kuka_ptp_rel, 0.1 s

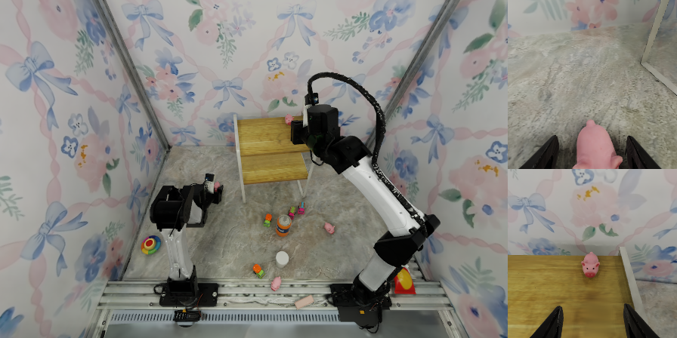R joints 36 99 118 -40 26 10, 441 -81 420, 93 13 -34, 14 -99 0, 53. L joints 0 119 37 61 15 6, 460 263 20, 90 -25 -36, -27 -96 0, 59. Camera -126 75 878, 63 0 -78, 0 -100 0

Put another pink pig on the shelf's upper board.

R: PTP_REL {A1 -0.93, A2 -3.10, A3 -3.41, A4 0.13, A5 -2.97, A6 -1.36}
R: GRIP(53.9)
L: PTP_REL {A1 -0.33, A2 -0.48, A3 0.11, A4 -1.06, A5 -0.35, A6 -0.04}
L: GRIP(15.5)
